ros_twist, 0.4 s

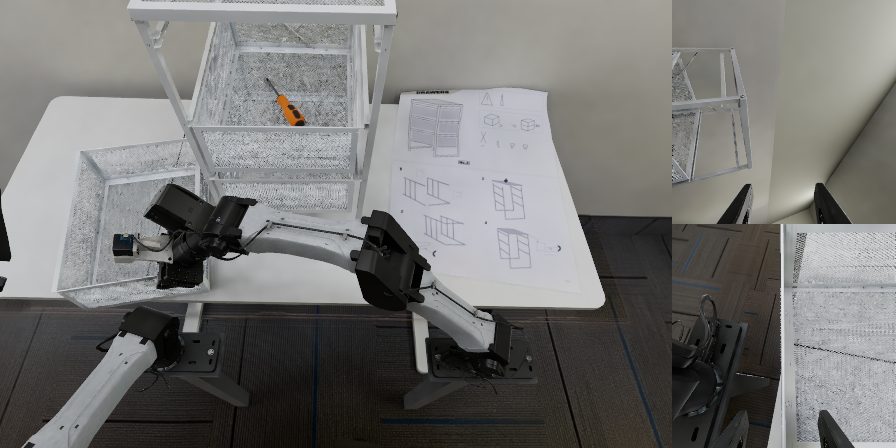R 122 307 123, -12 68 -73, 98 18 0, 49. L 29 302 551, 91 -25 34, -33 10 94, 44. Camera -166 -11 828, 50 -1 -87, 2 -100 2

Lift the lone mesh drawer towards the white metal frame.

right_twist: {linear: {x: -0.002, y: 0.009, z: -0.027}, angular: {x: 0.00, y: 0.00, z: 0.00}}
right_gripper: {position: 0.050}
left_twist: {linear: {x: 0.000, y: 0.000, z: 0.000}, angular: {x: 0.00, y: 0.00, z: 0.00}}
left_gripper: {position: 0.045}
